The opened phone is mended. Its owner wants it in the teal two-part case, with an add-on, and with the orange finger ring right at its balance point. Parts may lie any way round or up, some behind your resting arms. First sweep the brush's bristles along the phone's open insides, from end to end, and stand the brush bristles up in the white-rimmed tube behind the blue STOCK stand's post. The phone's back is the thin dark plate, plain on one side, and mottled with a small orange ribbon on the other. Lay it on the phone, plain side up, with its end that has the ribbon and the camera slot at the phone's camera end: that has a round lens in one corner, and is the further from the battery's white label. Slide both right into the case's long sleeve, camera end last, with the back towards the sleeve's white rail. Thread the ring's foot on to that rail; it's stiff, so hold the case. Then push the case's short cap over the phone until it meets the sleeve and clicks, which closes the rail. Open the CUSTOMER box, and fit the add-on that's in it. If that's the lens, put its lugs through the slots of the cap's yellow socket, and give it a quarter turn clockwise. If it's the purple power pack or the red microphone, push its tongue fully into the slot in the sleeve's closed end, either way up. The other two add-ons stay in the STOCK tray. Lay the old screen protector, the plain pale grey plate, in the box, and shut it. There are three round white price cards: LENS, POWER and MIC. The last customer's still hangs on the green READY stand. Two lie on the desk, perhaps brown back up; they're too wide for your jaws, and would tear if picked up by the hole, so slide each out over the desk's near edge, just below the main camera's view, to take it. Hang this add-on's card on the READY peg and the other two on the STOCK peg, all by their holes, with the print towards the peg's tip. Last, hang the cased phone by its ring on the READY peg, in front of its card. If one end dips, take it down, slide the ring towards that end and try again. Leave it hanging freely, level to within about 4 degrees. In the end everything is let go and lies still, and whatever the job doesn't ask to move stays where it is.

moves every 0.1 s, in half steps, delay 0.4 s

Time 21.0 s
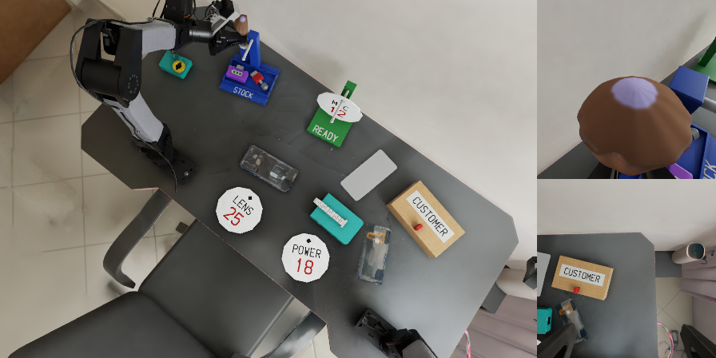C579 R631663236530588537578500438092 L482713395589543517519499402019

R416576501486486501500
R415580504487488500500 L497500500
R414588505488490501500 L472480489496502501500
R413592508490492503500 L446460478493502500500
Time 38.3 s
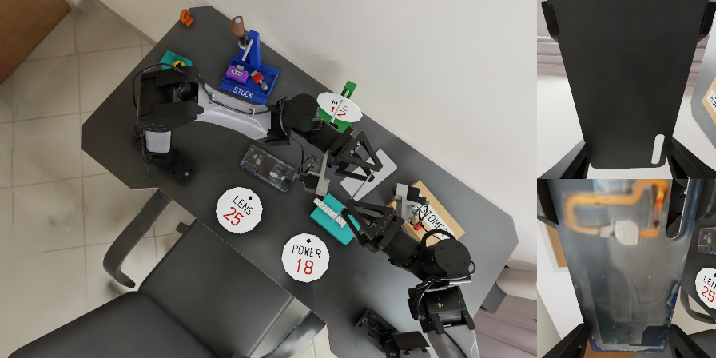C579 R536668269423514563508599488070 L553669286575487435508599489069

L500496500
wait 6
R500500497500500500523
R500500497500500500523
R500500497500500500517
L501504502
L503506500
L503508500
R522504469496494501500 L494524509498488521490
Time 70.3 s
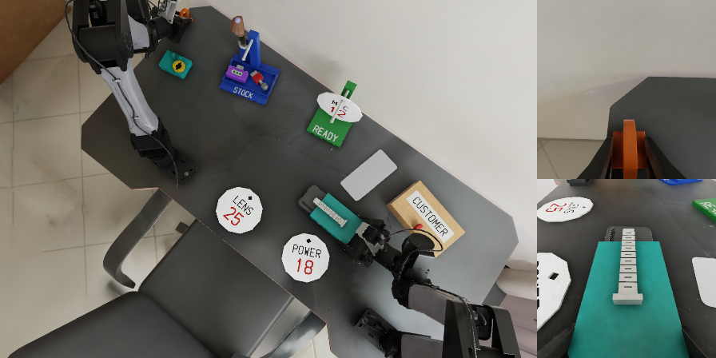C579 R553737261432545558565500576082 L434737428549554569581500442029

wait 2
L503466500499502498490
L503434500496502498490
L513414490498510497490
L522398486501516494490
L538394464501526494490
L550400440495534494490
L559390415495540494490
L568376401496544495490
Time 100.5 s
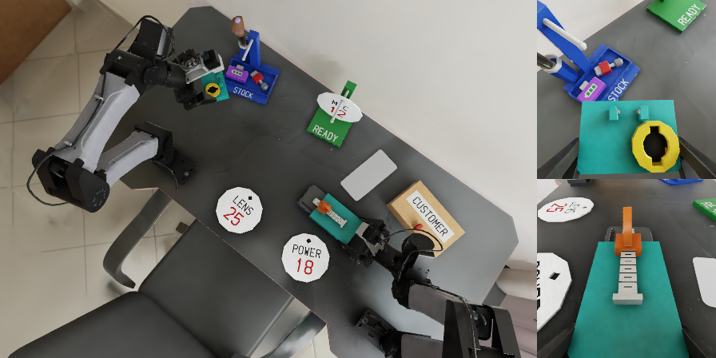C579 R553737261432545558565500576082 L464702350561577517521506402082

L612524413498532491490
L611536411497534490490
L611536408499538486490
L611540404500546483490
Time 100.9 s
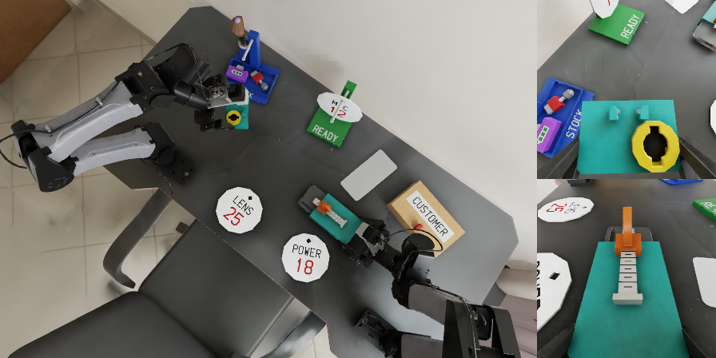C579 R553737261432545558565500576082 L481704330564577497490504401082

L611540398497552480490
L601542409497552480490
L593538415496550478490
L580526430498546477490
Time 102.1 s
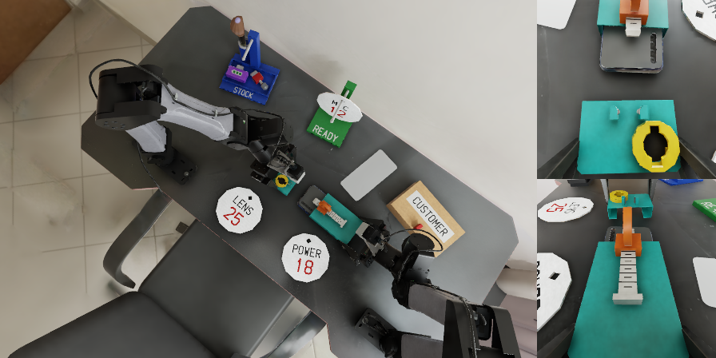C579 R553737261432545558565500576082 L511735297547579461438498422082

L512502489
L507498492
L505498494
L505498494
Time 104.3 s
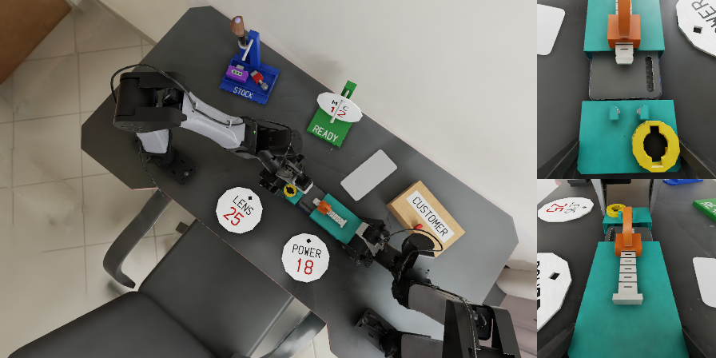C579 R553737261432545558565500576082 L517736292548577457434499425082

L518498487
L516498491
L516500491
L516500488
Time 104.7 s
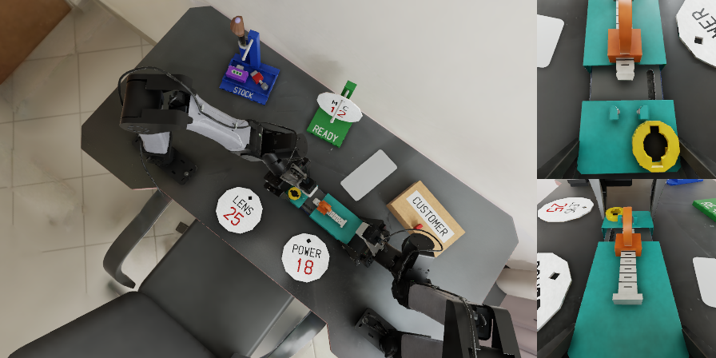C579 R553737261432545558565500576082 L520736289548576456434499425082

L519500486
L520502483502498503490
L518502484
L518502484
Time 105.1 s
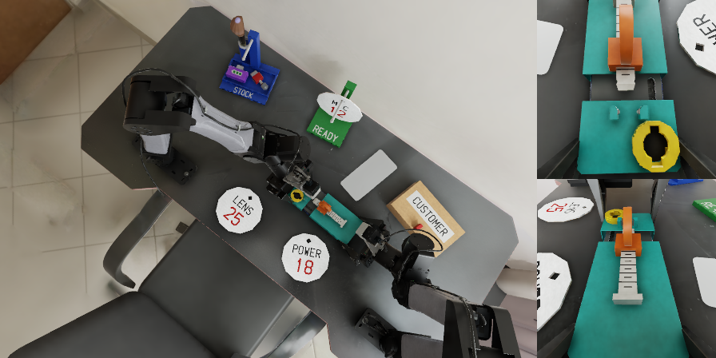C579 R553737261432545558565500576082 L522736288548576456434498425082

L515498486500500500490
L515494484499502498490
L512490483496504498490
L515484476494506495490
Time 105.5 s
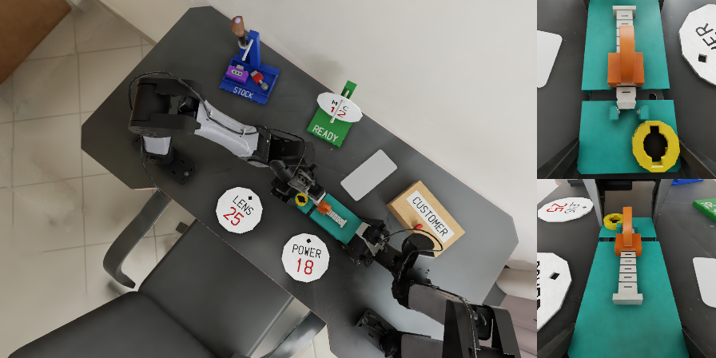C579 R553737261432545558565500576082 L525736285548576457435499424082

L517480472492508493490
L517478472492508493490
L520474470491510492490
L520472470490510490490
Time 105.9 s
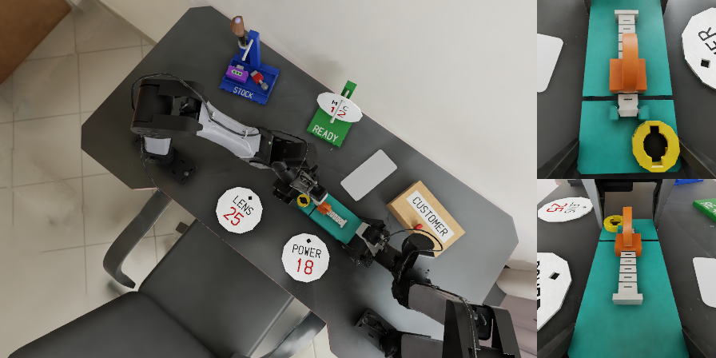C579 R553737261432545558565500576082 L526736285549576457435499424082

L522468469490510487490
L526462465489512486490
L529460463490512483490
L534456462490512480490
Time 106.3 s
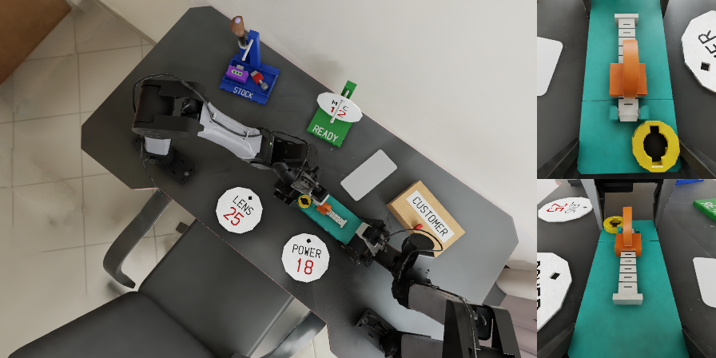C579 R553737261432545558564500576082 L526736284549576457435499424082

L538456467492510479490
L538458471493508480490
L537458469493508480490
L537458469493508480490
L537458469493508480490
L537458469493508480490
L537458469493508480490
L537458469493508480490
L537458469493508480490
L537458469493508480490
R499498498 L537458469493508480490
R497496500500498503490 L537458469493508480490
R500498500500500503514 L537458469493508480490
R500500500500500500511 L537458469493508480490
R499500498500500500509 L537458469493508480490
R497498500 L534458479493506480490
R498494501 L531462484494506482490
R498494501 L524468489495504486490
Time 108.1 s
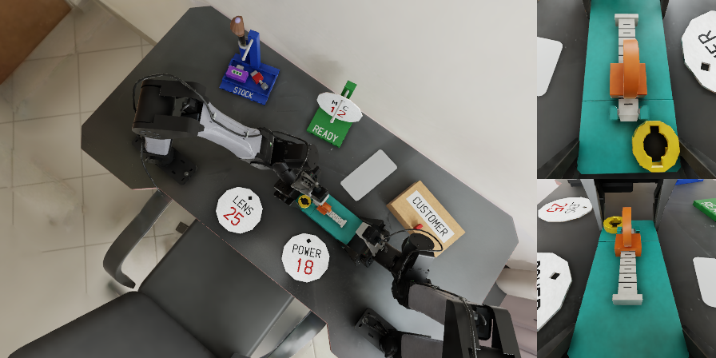C579 R553737261432545557565500576087 L527736283549576456434499425082

R500468497496500501500 L517474492496504488490
R500444493488500501500 L510484497497502492490
R506422501492504499500 L504492499
R509420506490508497500 L501496502
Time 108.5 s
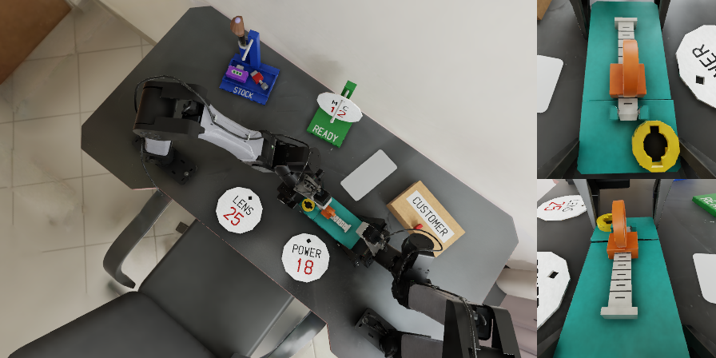C579 R553737261433546558565501576092 L530733281552572454433501426082

R512452496479516496500 L498500504
R516468495474522495500 L495502504
R525476486464532495500 L495502504
R530474483455540494500 L495502504
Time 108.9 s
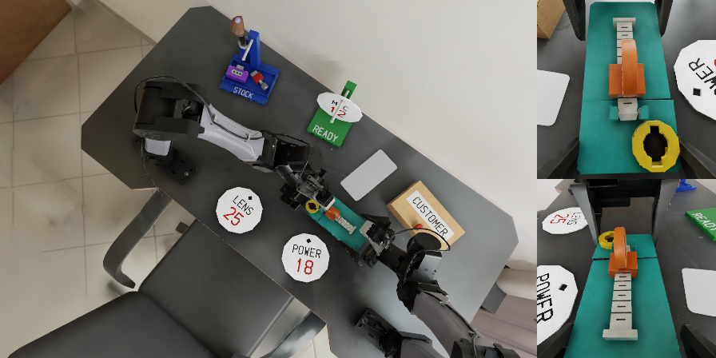C579 R554728262433546558566501575092 L532731280554569452432502426082

R542460483451554492500 L495502504
R555452483448566491500 L495502504
R571452481448582491500 L472526523505496516490
R583454480450592490500 L449550541508490527490
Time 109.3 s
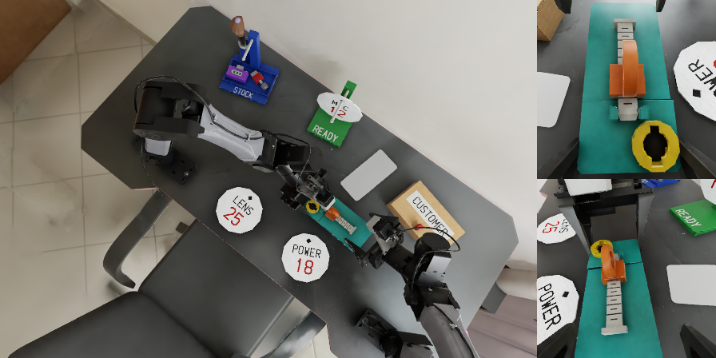C579 R557720261444556560576507564092 L532731280554569452432502427082

R591468481455600487500 L445554539509492528490
R599478485461606485500 L449550536508490527490
R603488487474610482485 L470528520506494515514
R608494494484614479485 L490508507505496504511
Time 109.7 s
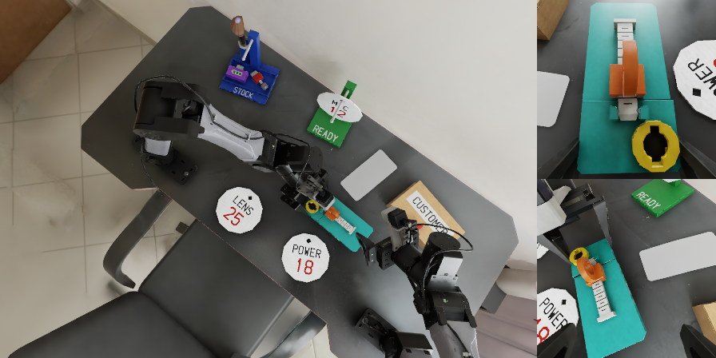C579 R564711262464570562592513538092 L531732280553570452432501427082

R602510496500610477477 L492506506504496502509
R597520502515608476484 L489510508504496505500
R581526504523594478481 L484514512504496509500
R568534504526584478489 L480516513506496511500
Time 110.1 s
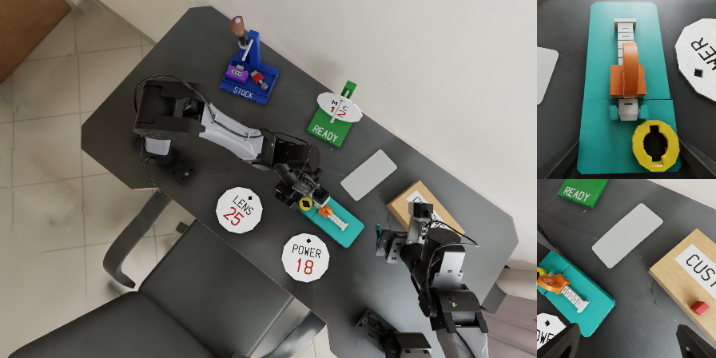C579 R576707261499582557599509489081 L527735282549574454433498426087

R552530506527568480489 L460492517504500515500
R542524509531556482494 L442466519500504517500
R534524505526546485491 L446436528501502512500
R526530498520538487494 L456430538503498508500
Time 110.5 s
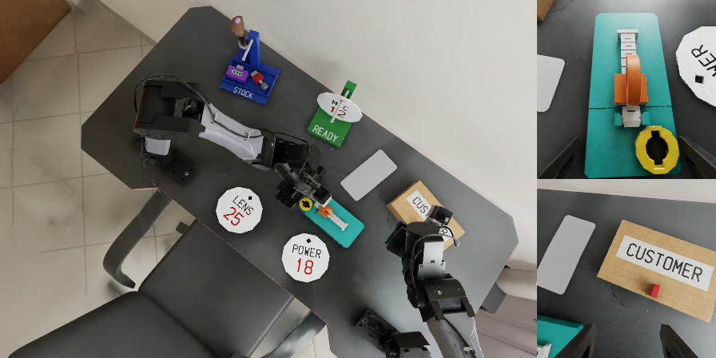C579 R587712259533581549584499445055 L529734282551572453433499426091

R517516500514526492500 L459480539506494515500
R512504499511514494500 L458528531508492524500
R508494501508508494500 L458554524509494528500
R508494501505504494500 L460556520509494528500
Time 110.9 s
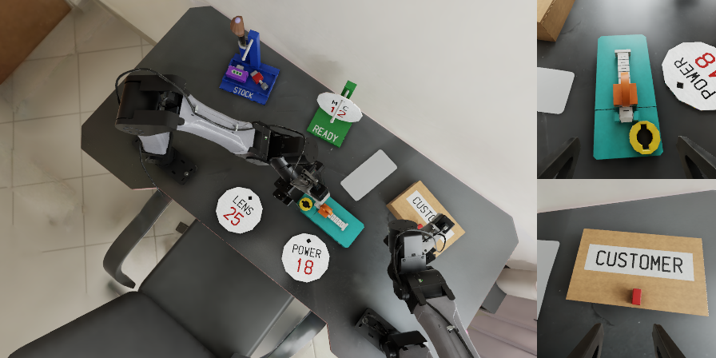C579 R591719258550575544567499426043 L527723283553569451431501427091

R508494501505504494500 L464552519509494526500
R508494501504502492500 L467550520508494524500
R508494501504502492500 L470548520507494522500
R507496500502502493500 L470548520507494522500
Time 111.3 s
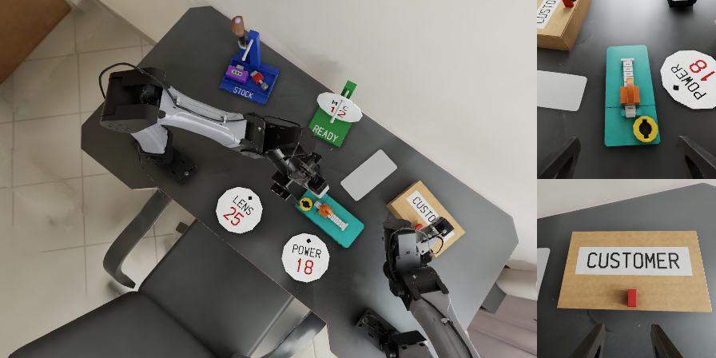C579 R592721258553573543562501422041 L526717285554569452432502427091

R504498499 L472546519507494520500
L475540516508494517500
L481536512505496514500
L486528508503498510500
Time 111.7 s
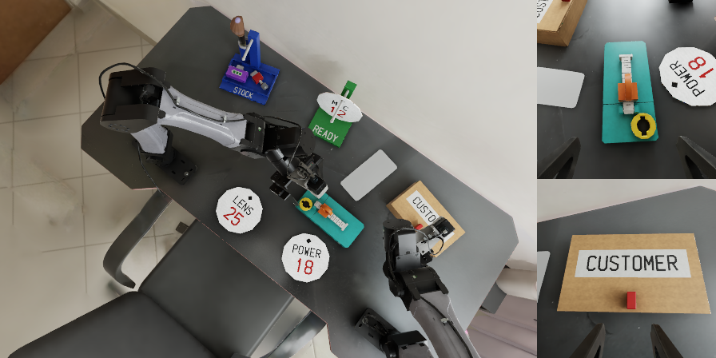C579 R593721258554572543561501421041 L525718285553570452432501427091

L491520504502498506500
L496508501
hold
L503496498
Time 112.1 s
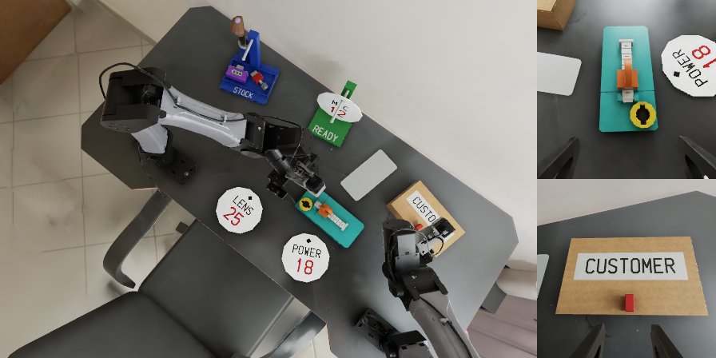C579 R593720258556571543561500421041 L522722287549575455434499425091

L503496498
L502496496
L502496496
L503496498
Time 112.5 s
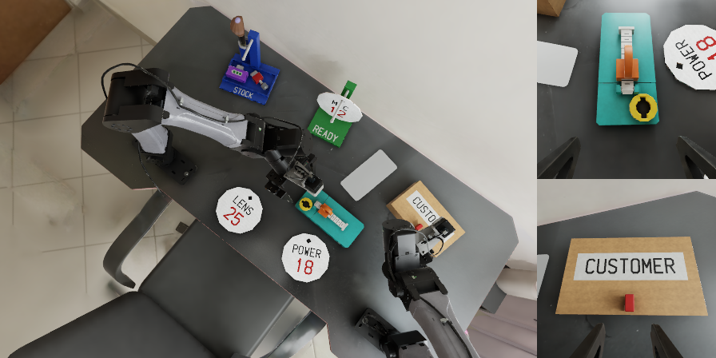C579 R593720258556571543561500421041 L521724288548576456434498425091

L503496498
L503496498
L503496498
L503496498
L503496498
L503496498
L503496498
R508514514501498504500 L502496499
R519526528504496509500 L503496500
R523534530503496508491 L502496499
R526534531501496504491
R518526527500494503485
R516522521500496500489
R511512514502498499494
R506504511503500498500
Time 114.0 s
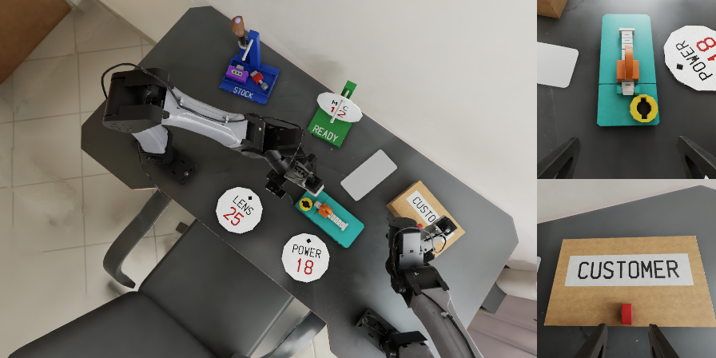C579 R596725260555572543560501420033 L521724288549576456434499425091

R504500509
R503500508
R504500505
R505502504
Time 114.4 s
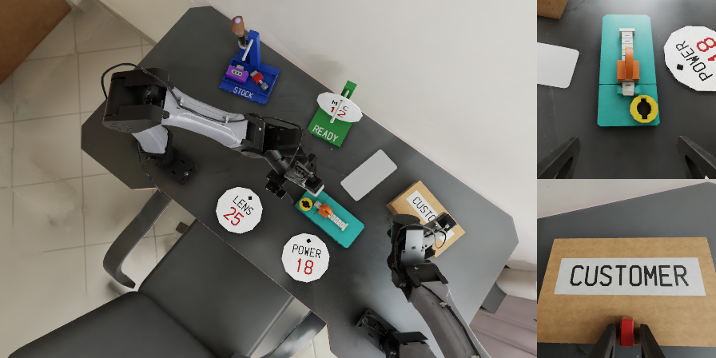C579 R598727262555572543561500421022 L521724288549576456434499425091

R505500504
R504500502
R503498500
R503498500
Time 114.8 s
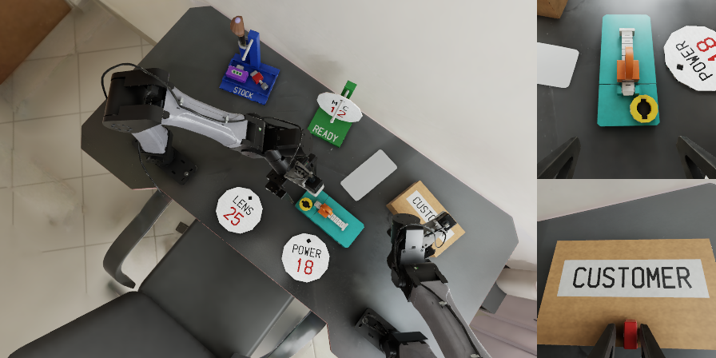C579 R598727262555571544561501421022 L521724288549576456434499425091

hold
hold
R502500499499500498495
R502500499499500498495
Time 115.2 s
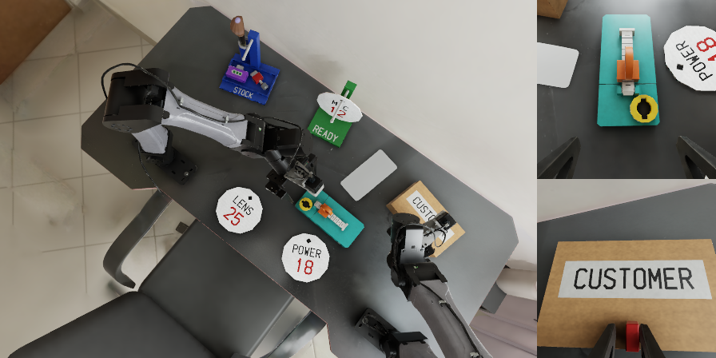C579 R598727263555571544561501421022 L521724288549576456434499425091

R502500499500500500495
R500500500500500500495
R500500500500500500495
R500500500498500501495
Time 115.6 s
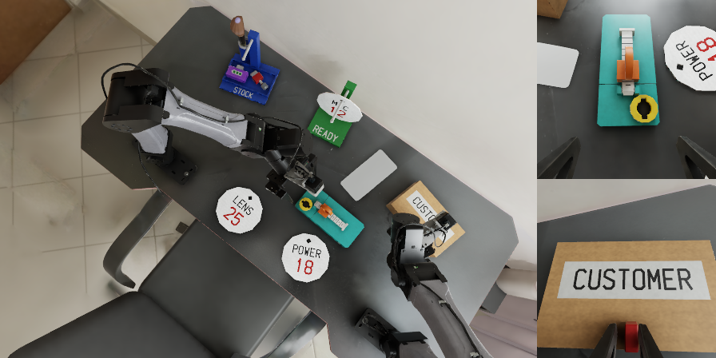C579 R598727263555571544561501421018 L521724288549576456434499425091

R498500501498500501495
R498500501500498503495
R497500502500498503495
R497500502500498503495
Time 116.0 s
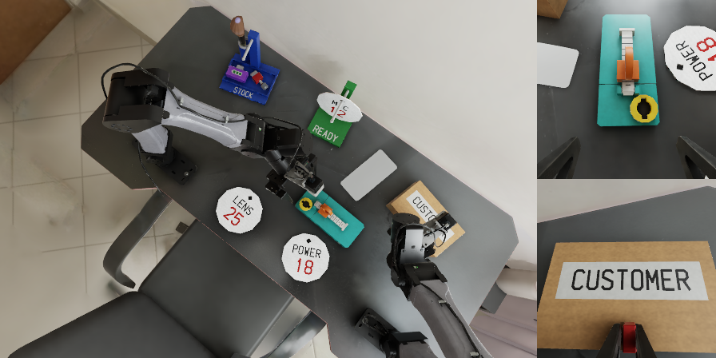C579 R598727262556571543561500421012 L521724288549576456434499425091

R497500502500498503495
R497500502500498503509
hold
hold
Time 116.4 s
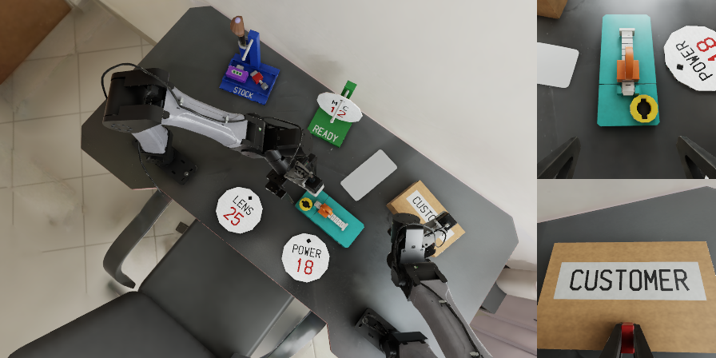C579 R599727262556571543561500421010 L521724288549576456434499425091

hold
hold
hold
hold
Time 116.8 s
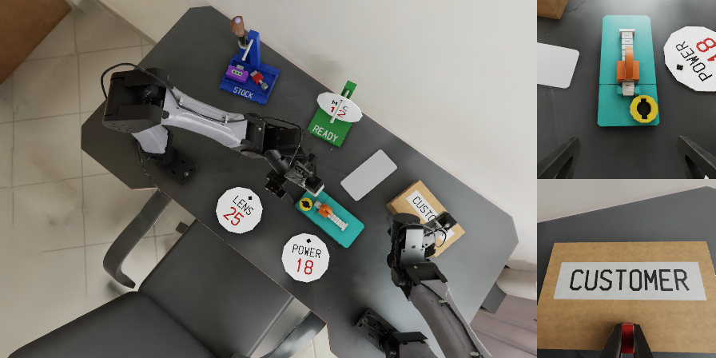C579 R599727262556571543561500421010 L521723288549575456434499425091

hold
R494486495488498514500
R490474487476496525500
R490472487470496533500
R492474486468496534500
R492476486468496534500
R495476486468498531500
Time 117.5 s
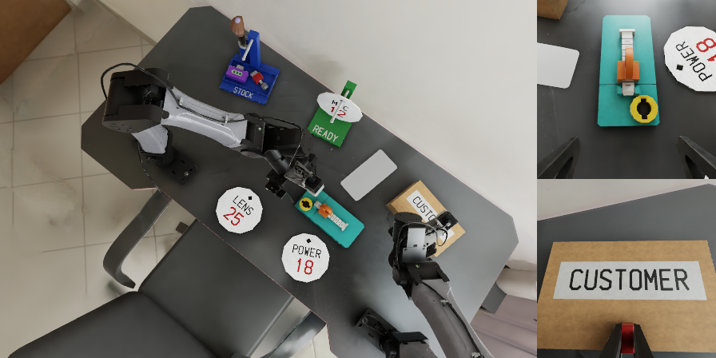C579 R599727262554574541561500421010 L521723288549575456434499425091

R497476490470498530500
R498476491470498530500
R501476494475498526500
R503476498478500524500
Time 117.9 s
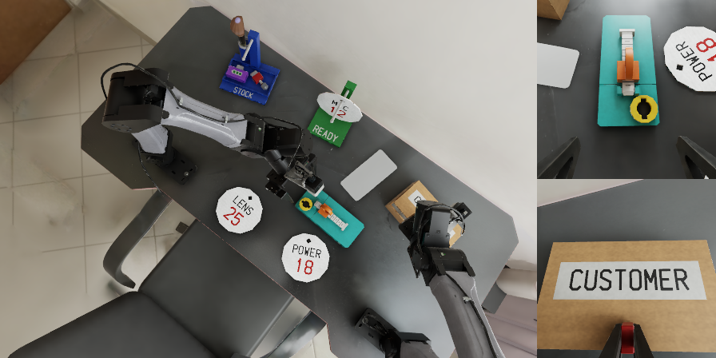C579 R599722263539587530562500421010 L521723288549575456434499425091

R504480499485500516500
R505484504492500509500
R502494503497500502514
R502504503500500500505
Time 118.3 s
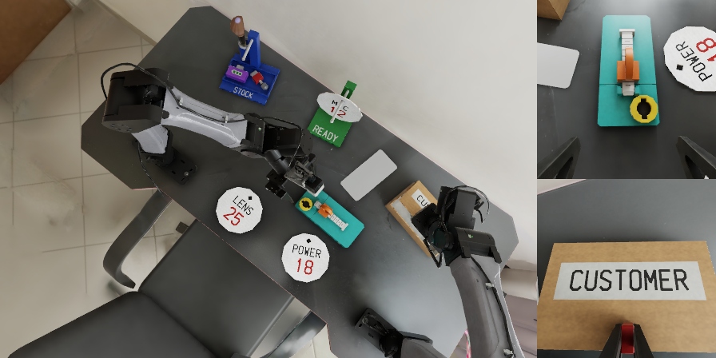C579 R601717264524595519561500421010 L521723288549575456434499425091

R502506503500500497515
R503506500498502497511
R502506499498502497508
R502506499
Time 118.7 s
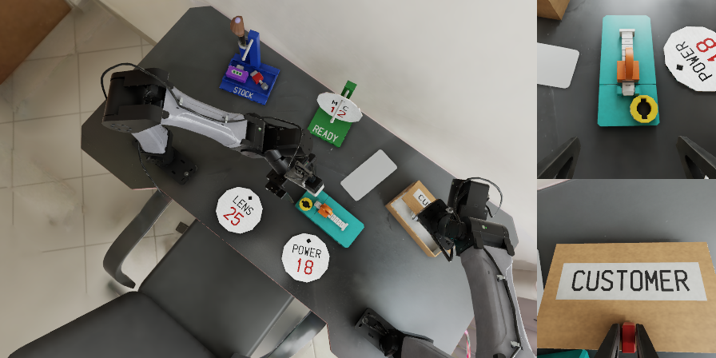C579 R601716265519597516562501421020 L521723288549575456434499425091

R503506498
R502506499
R496482485500504487500
R488458471503504478500
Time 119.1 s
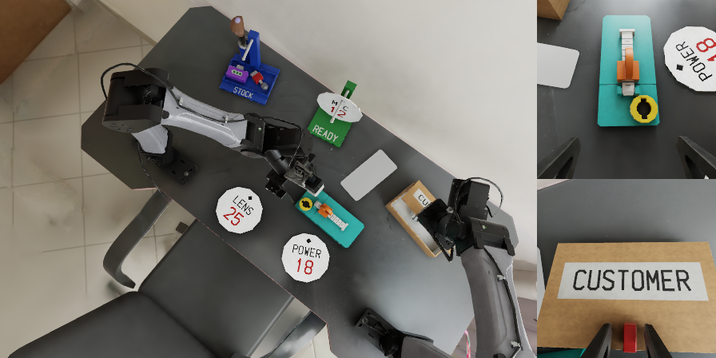C579 R601716265519597516562502421030 L521723288549575456434499425091

R484456479527508460500
R480456487551512444500
R483480488563516437500
R492490503573520435500
R501506512571520439495
R506512515568520444495
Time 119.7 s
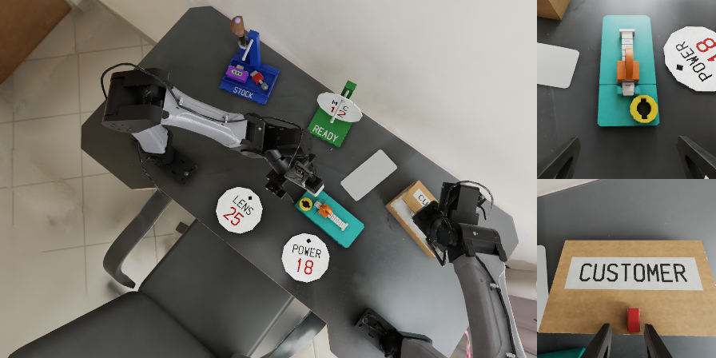C579 R598713263528594521563499422030 L521723288549575456434499425091

R528504524553516455495
R546498528541514464495
R549470535526508481495
R545446536513502490495
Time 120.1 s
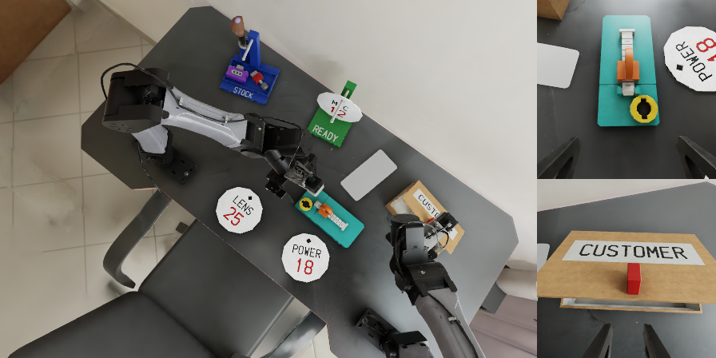C579 R592720258552575541564497423027 L521723288549575456434499425091

R542424536508500494495
R535408539510496497495
R537414539506496498495
R542430539502494496500
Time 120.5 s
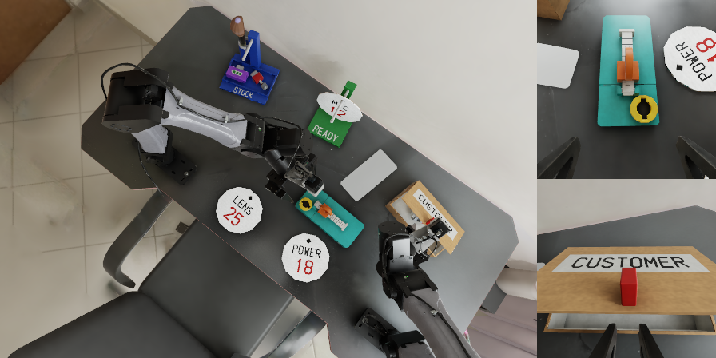C579 R597723261563561548561499421020 L521723288549575456434499425091

R549438548505494496500
R552440556508494497500
R556450561509496496500
R557454565511496494500
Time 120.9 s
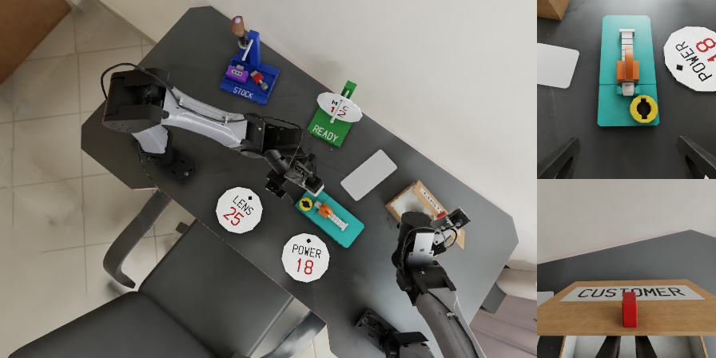C579 R604712268564559550560502420013 L521723288549575456434499425091

R550464560511496494500
R545470553511496494500
R536472548511496494500
R533474543511496494500
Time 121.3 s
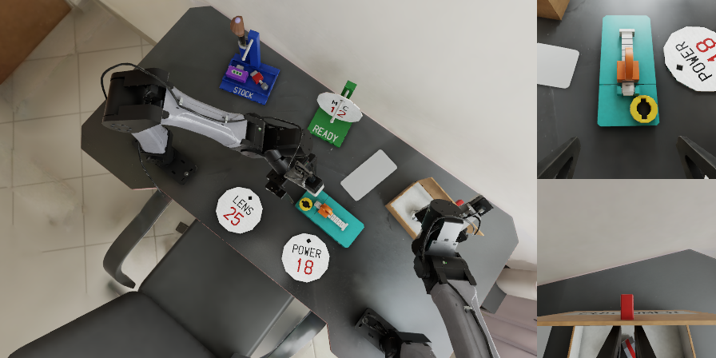C579 R612708273564559549560501420013 L521723288549575456434499425091

R532478539511498494500
R534480535508498494500
R498488494504502495500
R459494453496504495500
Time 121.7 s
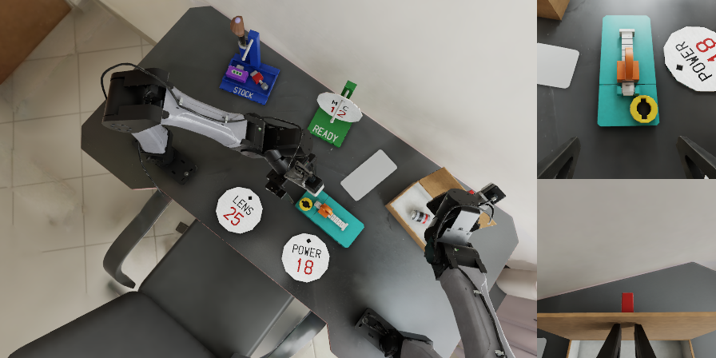C579 R619708279564560549561500420013 L521723288549575456434499425091

R433504431494504499500
R422510416491504504500
R431514415490508507500
R435524414488510511500
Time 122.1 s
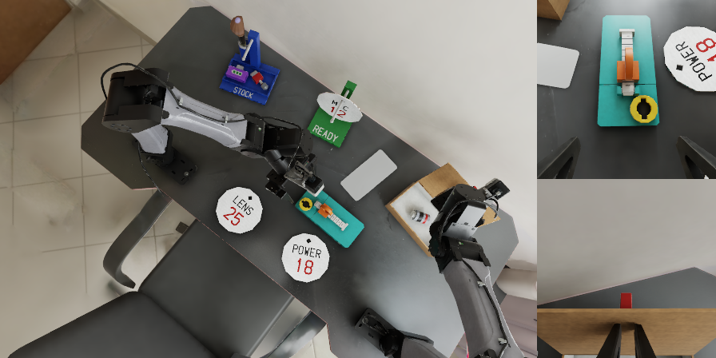C579 R621710279564560548561498421013 L521723288549575456434499425091

R433528421491510514500
R433528431495510516500
R458522451500510513500
R484516469502510509500
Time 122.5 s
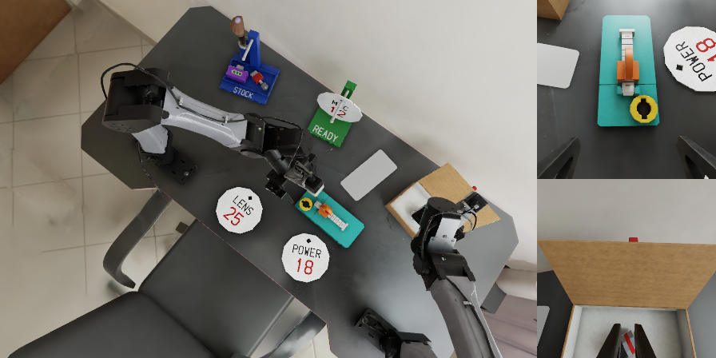C579 R608711271561564547564496423013 L521723288549575456434499425091

R504508479502510503500
R504502485501506502500
R502500486
R502500486
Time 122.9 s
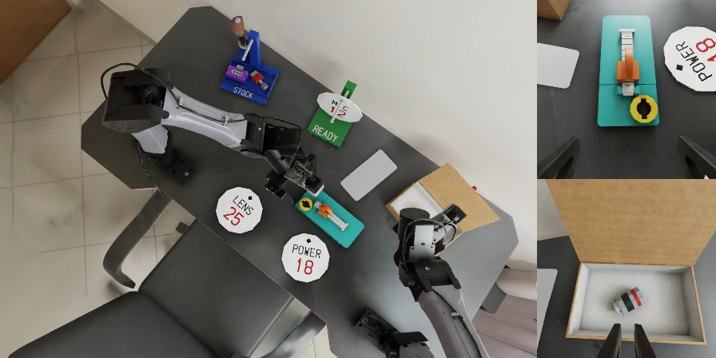C579 R597716264555571544563499423013 L521723288549575456434499425091

R502500486
R503500488
R503500488
R503498490
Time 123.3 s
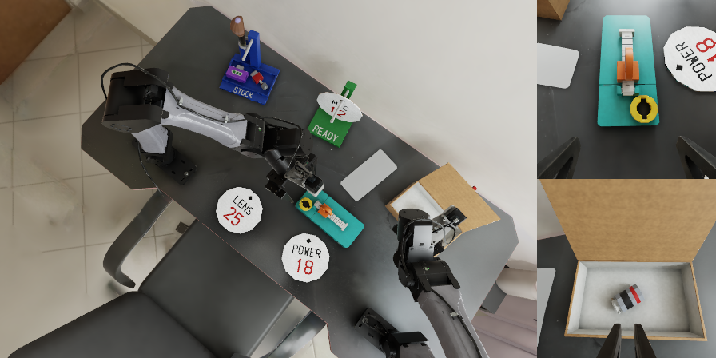C579 R597716264555571544563500422013 L521723288549575456434499425091

R502496493
R503496498
hold
hold
